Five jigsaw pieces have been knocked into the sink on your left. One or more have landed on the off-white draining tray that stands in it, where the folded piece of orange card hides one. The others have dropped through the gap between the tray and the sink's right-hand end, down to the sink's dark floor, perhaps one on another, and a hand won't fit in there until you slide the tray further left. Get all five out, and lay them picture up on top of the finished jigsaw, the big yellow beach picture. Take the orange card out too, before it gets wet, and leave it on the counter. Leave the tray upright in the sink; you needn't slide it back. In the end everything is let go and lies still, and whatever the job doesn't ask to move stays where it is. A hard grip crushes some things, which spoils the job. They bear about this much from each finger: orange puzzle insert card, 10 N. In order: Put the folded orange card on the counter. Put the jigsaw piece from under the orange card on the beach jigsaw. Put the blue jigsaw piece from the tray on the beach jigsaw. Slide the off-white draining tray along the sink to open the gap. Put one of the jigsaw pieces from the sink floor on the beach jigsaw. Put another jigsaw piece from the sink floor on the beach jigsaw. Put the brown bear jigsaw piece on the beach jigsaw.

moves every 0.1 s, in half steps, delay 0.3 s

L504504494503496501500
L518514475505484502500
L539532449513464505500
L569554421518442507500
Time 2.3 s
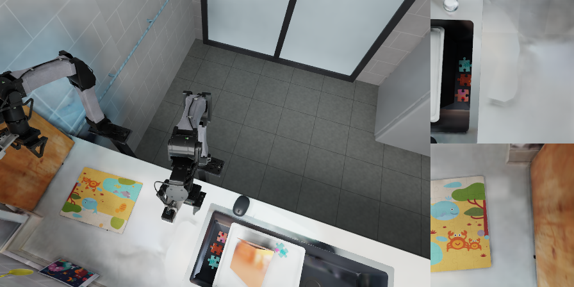C565 R333713338486589456407503536092 L471710287484587454406500533092

L599570400520422511500
L625584390520406511500
L648598394520394511500
L666610404519386509500
L678620422517382508500
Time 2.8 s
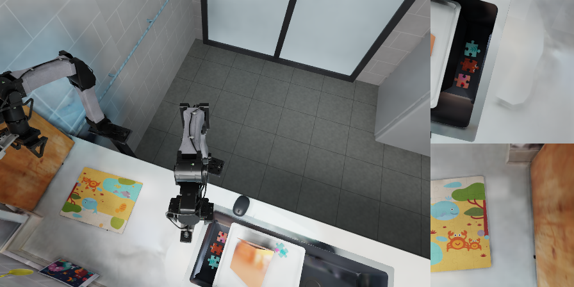C565 R333713338486589456407503536092 L485724274493594466400493499092

L683626444515382505500
L678626468514386503500
L663620485513394499500
L642604501510408498500
L612582507508426494500
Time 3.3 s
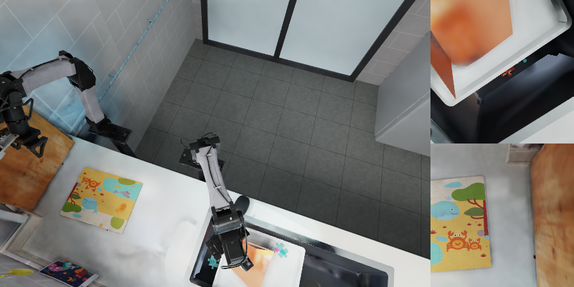C565 R333713338486589456407503536092 L519753262505599485427494432092

L577550507504448494500
L544520501502470495500
L523502497500484496500
L516496497500490496500
L514500503503492497500
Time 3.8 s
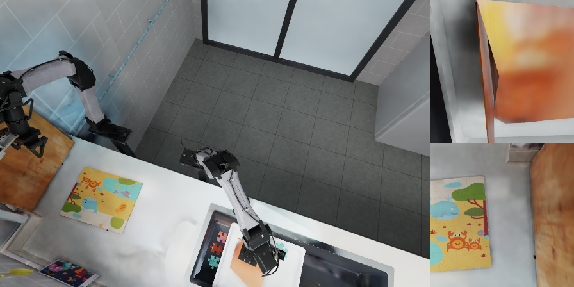C565 R333713338486589456407503536092 L539770263509599495462499407092

L513502505503494497500
L513502505503496497500
L510502504
L509502505
L504502505
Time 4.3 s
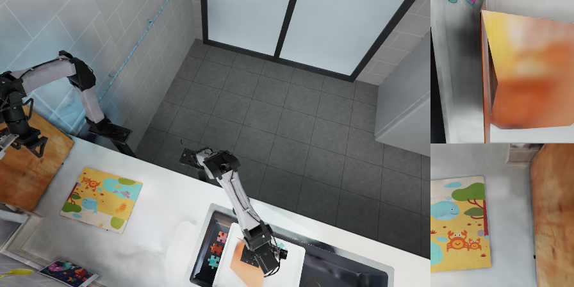C565 R333713338486589456407503536092 L540769263511599494465498406092

hold
hold
hold
hold
L504522505501500502460
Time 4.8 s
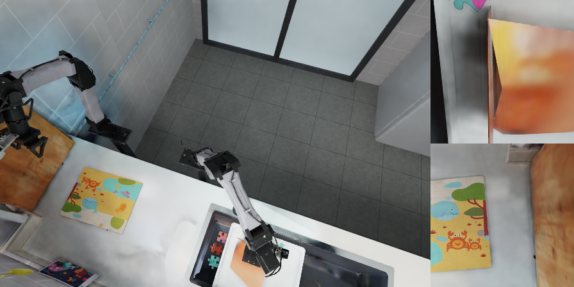C565 R333713338486589456407503536092 L541769263512599495466499406092

L508540509501498502460
L508554514503498501460
L505560517503500503477
L503552512503502501487
L502536506
L502530504
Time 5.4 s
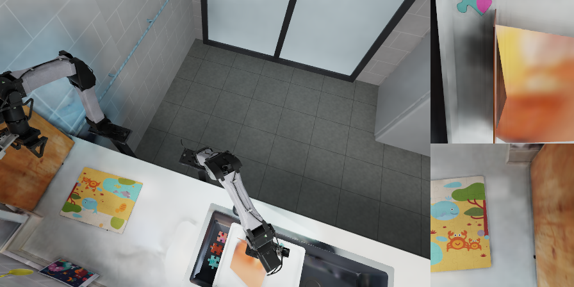C565 R333713338486589456407503536092 L543774265512599496468500405032

L500530504
L499534509
L498536512
L498534512
L496532510
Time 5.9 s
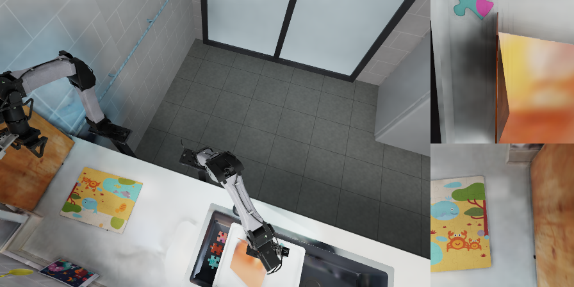C565 R333713338486589456407503536092 L544778264513599494468499405031

L496526510
L496522510503504503500
L494518511503504503500
L494518511505504502500
L492518512505504502500
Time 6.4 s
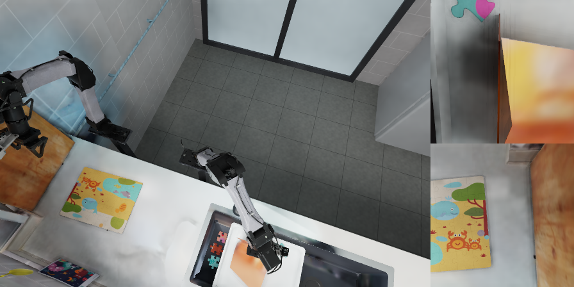C565 R333713338486589456407503536092 L544781264513599494469499405031

L492518512505504502500
L493514509503504503500
L495508504
hold
hold
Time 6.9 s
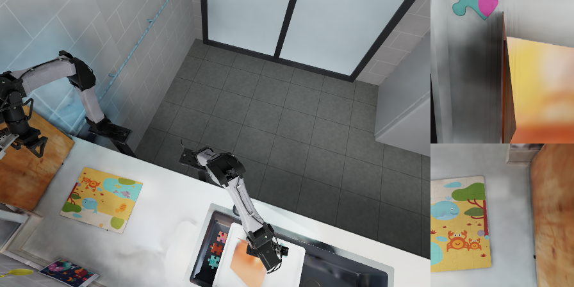C565 R333713338486589456407503536092 L544783266512599496468500405031

hold
L498500501501500502475
L498500501500500500475
L498500501500500500489
hold
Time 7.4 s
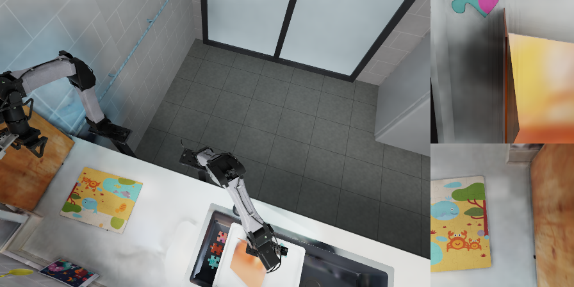C565 R333713338486589456407503536092 L544783266512599496467500406017

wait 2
L498462501
L498424501
L499388498
L500358496
L498382501
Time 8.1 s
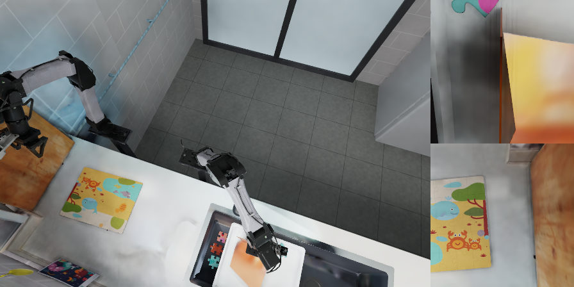C565 R333713338486589456407503536092 L544783266512599497467501406003

L492416512
L488446518
L491456515
L496454506
L497454503
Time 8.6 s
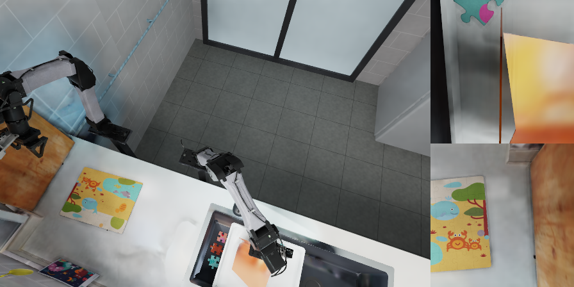C565 R333713338486589456407503536092 L544771264511599497467501406003

L500456500495500498500
L501464497495500498500
L501480497
hold
L498508501
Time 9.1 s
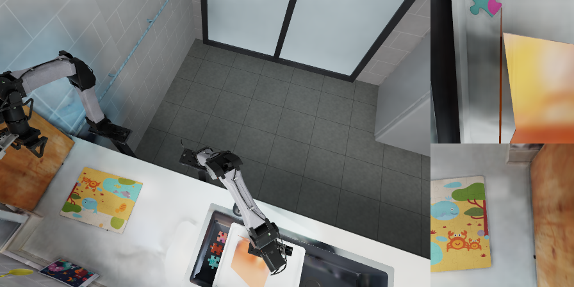C565 R333713338486589456407503536092 L544765265512599496467500406003

L500508500
L502508499
L501506497
L501508497
L501506497
L499506498
L499506498
L500506500
L493504499500504500500
L470496502500514500500
L437488509501532502500
L396476522501550502500
L361460531496570502500
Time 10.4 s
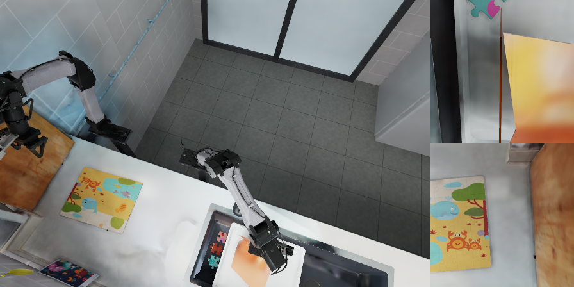C565 R333713338486589456407503536092 L544764265512599496466500406003

L341450539491584499500
L337460556489594500500
L342478573492600501500
L350496587492602501500
L365512596492602501500
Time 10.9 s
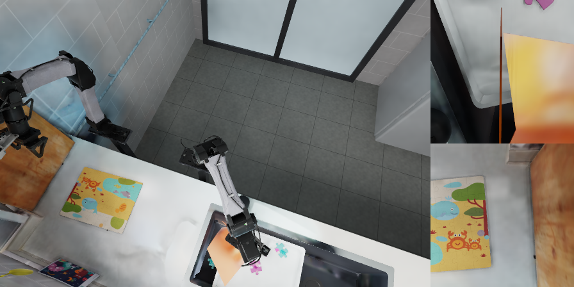C565 R333713338486589456407503536092 L518759274508600495431502427003

L383522598492598501500
L403528589492590501500
L425532575490578502500
L443532559493564503500
L461526536493544503500
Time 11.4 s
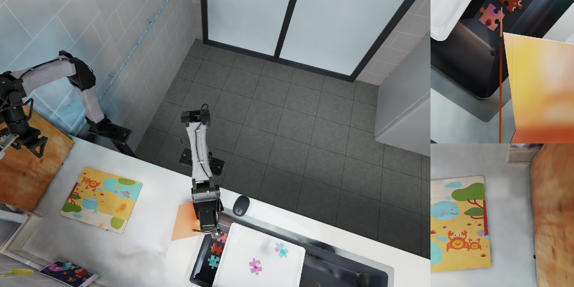C565 R333713338486589456407503536092 L491759296503600492402501481003

L475516513493528503500
L484512498493516503500
L489510494493508503500
L490510496495506504500
L488510498495506504500
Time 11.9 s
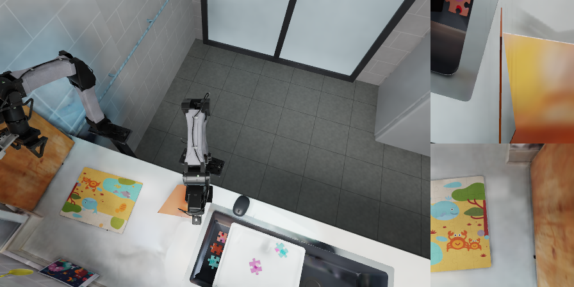C565 R333713338486589456407503536092 L485763304500600490400501508003

L489510500495504504500
L491506499
L492500497
L496500495
hold
